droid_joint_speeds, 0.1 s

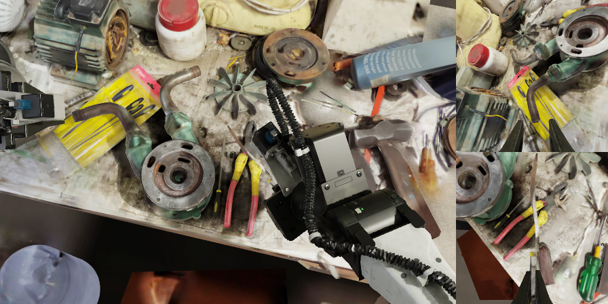R joints 35 90 61 -31 -7 -12, 299 -73 116, 33 37 -87, 76 -65 1, 5. L joints 15 79 57 -42 42 88, 324 277 174, 47 -57 -67, -88 -26 -40, 27. Camera 72 -44 806, 37 9 -93, 23 -97 0

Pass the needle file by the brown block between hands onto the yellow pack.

[0.17, 0.33, 0.46, -0.18, -0.12, -0.23, 1.00, -0.16, -0.01, -0.14, 0.14, 0.07, 0.34, 0.71]
